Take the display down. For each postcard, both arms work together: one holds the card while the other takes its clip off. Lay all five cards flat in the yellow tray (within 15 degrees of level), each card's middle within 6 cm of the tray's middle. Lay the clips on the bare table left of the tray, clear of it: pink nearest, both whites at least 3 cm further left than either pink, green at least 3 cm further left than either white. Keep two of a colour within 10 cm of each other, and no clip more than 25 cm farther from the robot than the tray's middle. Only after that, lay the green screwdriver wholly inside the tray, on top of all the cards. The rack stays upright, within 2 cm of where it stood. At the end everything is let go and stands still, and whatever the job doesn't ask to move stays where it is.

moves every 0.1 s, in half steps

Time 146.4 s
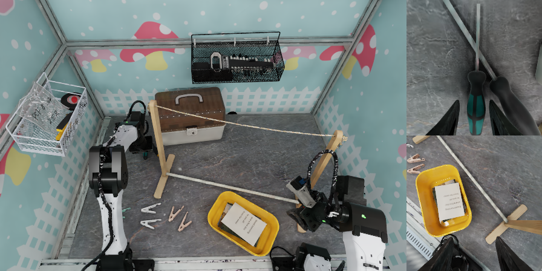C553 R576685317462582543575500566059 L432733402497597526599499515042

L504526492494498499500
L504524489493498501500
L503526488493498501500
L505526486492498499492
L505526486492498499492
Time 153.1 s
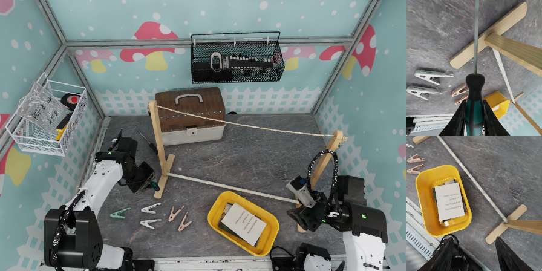C553 R576685317462582543575500566059 L460706344539591515564461566024

L633496407487526480490
L626502417494548489490
L609506435506568498490
L596510448514580502490
L584510468525590503490
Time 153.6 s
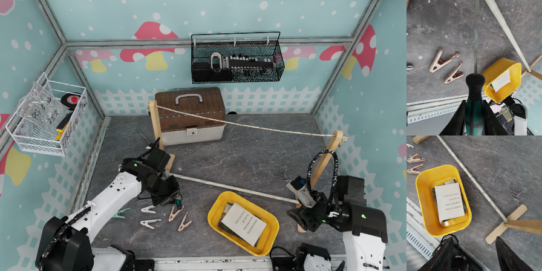C553 R576685317462582543575500566059 L484703329547588501582456535024

L581510480532598505490
L577514488535604506490
L574518491539608508490
L569522494539610508490
L568524493539610508490
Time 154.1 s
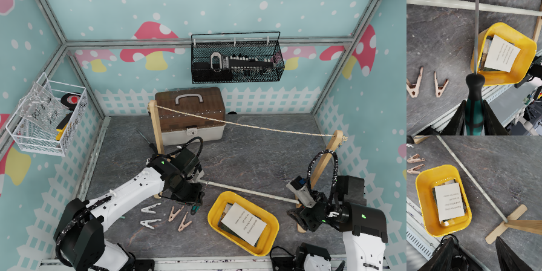C553 R576685317462582543575500566059 L501702325544589491583456467024

L566528494537612509490
L567530491537614509490
L565532492537614509490
L565536492536614507490
L566538494536616507490
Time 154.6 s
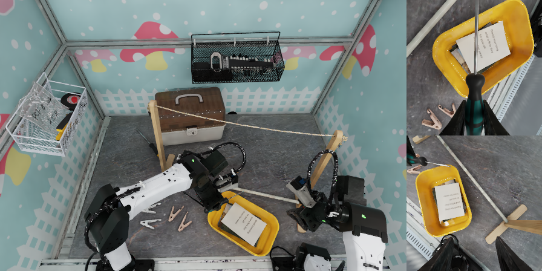C553 R576685317462582543575500566059 L517703324536592486539472412024

L566540494535616509490
L563542494533614507490
L561544493532612508490
L549544495529602508490
L543546497525592509490
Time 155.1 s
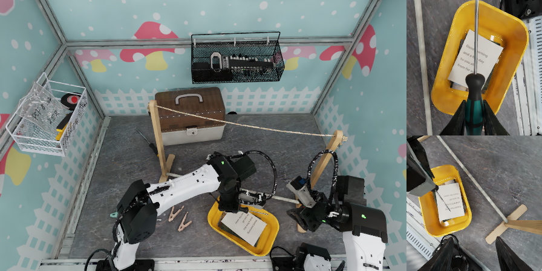C553 R576685317462582543575500566059 L531704323528595487479493402024

L526558498517570509490
L516570501513554510490
L503588500506534511490
L501600502502520509490
L498610501499510508490
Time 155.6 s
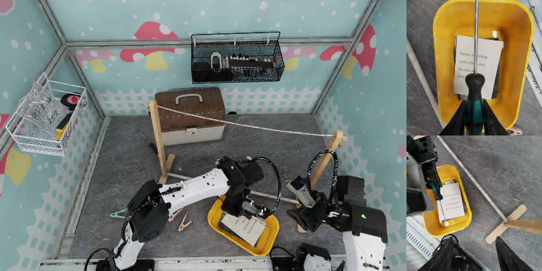C553 R576685317462582543575500566059 L535711323524596488450501413024

L498616501497506510490
L501606502498504507490
L501592502499504506490
L500572500499504506490
L498556501499504506490
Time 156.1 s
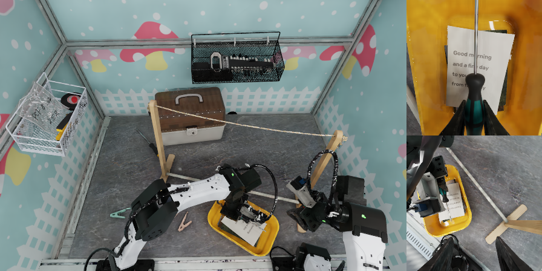C553 R576685317462582543575500566059 L536721323523597488449502414024

L496550498498504507490
L492550496496502508490
L489550493495502509490
L488550494493502511490
L488548494493502511490
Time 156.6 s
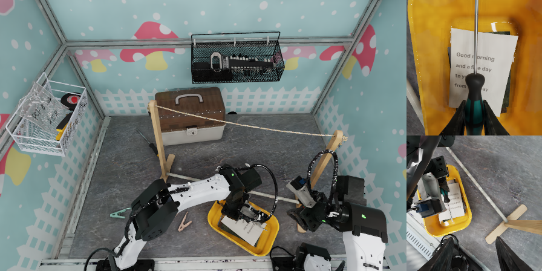C553 R576685317462582543575500566059 L537722324525596489449503414024

L488548494494502512490
L488548494493502511490
L488548494493502511490
L488548494495502509490
L488548494495502509490
L487548493493502511490
L487548493493502511490
L487548493493502511490
L487548493493502511490
L487548493494502512490
L487548493493502511490
L488542494495502509490
L491532495496502508490
L492530496496502505490
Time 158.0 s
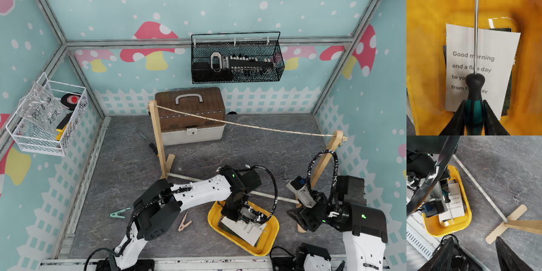C553 R576685317462582543575500566059 L536724323523597488448501414024

L491530495496502505490
L492530496496502505490
L492528496498502507490
L492526496496502505490
L492526496496502505490
L492534496496502505490
L494540495496502505490
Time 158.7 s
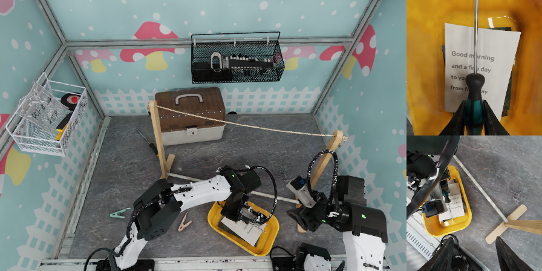C553 R576685317462582543575500566059 L536725323523597488448501415024

L494544495496500505490
L492546496496500505490
L492544496496500508514
L492538496496500508500
L493534498495500506496
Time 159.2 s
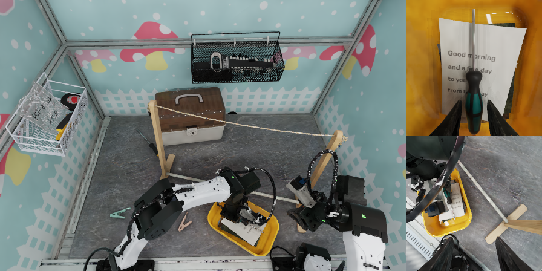C553 R576685317462582543575500566059 L536727323522597488448501415034

L495530496496500505487
L495530496496500505493
L495530496496500505500
L493530498496500505500
L495530496496500505500
L495530496496500505505
L495530496496500505505
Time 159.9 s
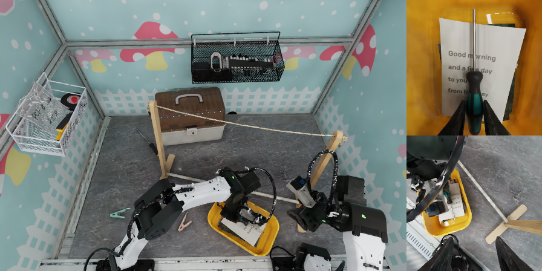C553 R576685317462582543575500566059 L536727323523597488448501415027

L493530498496500505500
L492530496495500506500
L491528495496500508500
L492524496496500505500
L492522496496500505509
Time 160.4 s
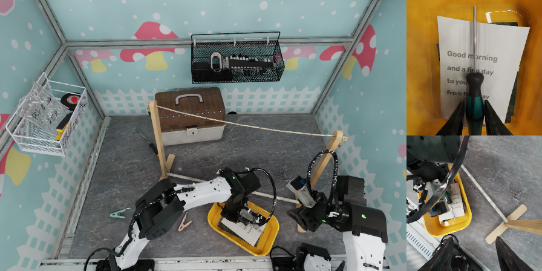C553 R576685317462582543575500566059 L536728323522597488448501415031

L492520496496500505509
L492520496496500505505
L492520496496500505500
L492522496496500505500
L492522496496500505500
L492502496
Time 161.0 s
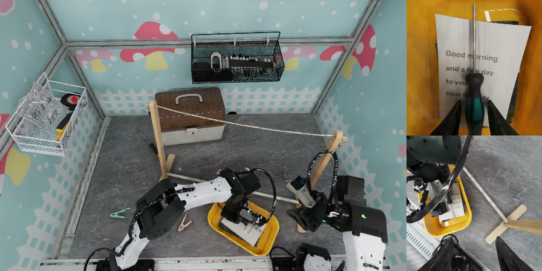C553 R576685317462582543575500566059 L536729323522597487448500415037

L494484495
L495458496
L497434500
L500412500500500500506
L495402496500500500506
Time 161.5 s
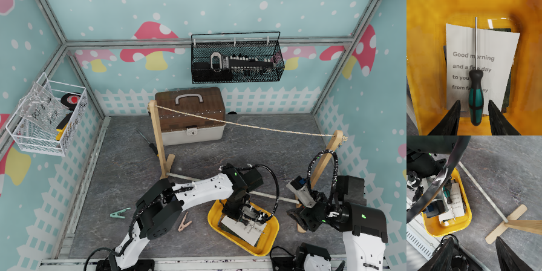C553 R576685317462582543575500566059 L537722324521597487448499415041

L485390494498500501506
L477378493
L445374487500500500507
L412378482498502501506
L390382476498502501508
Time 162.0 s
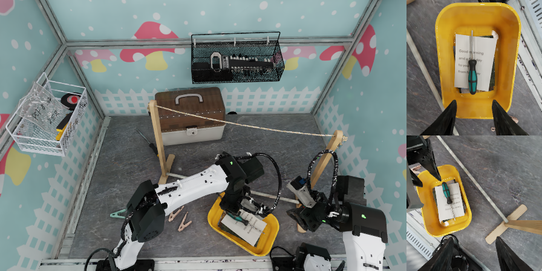C553 R576685317462582543575500566059 L532702323522597488448501415052

L383394480498502504505
L394416478496502505505
L412434478495502506500
L430456479495502506500
L445468482494502505500
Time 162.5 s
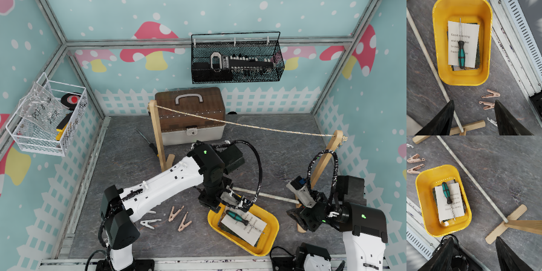C553 R576685317462582543575500566059 L516687321521597488448501415057

L463480485
L473486488
L481488489
L484488489
L487488493
L488488491
L488488491
L488488491
L488488491
L488488491
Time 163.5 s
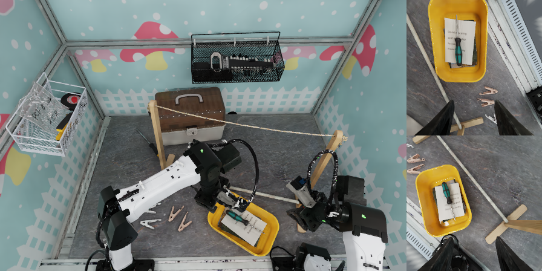C553 R576685317462582543575500566059 L514686320520597487447499415057

L489488493
L492492493
L495496496
hold
hold
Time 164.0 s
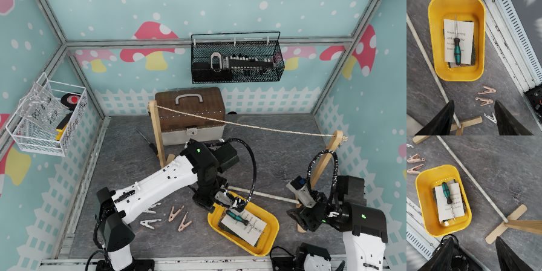C553 R576685317462582543575500566059 L513685320521597487447499415057

hold
hold
hold
hold
hold
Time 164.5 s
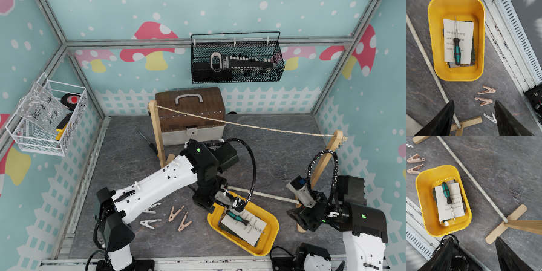C553 R576685317462582543575500566059 L513685320521597486447499415057

hold
hold
hold
hold
hold
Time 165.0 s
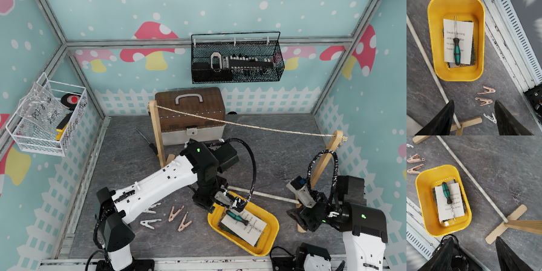C553 R576685317462582543575500566059 L512685320521597486447499415057

done
